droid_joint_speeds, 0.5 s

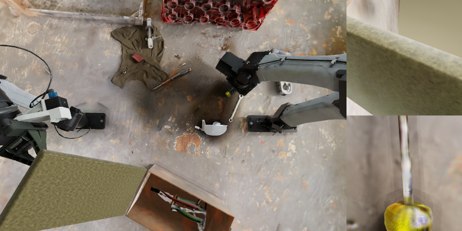R joints 51 89 40 -45 19 99, 174 -275 17, 22 -26 -94, -73 -68 2, 30. L joints -114 18 50 -35 23 -89, -130 265 376, -72 -69 -6, -4 -4 100, 0. Camera -82 -3 715, 16 2 -99, 2 -100 -2

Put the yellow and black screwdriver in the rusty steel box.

[0.02, -0.13, 0.14, -0.27, 0.00, 0.00, 1.00, 0.00, 0.00, 0.00, 0.00, 0.00, 0.00, 1.00]
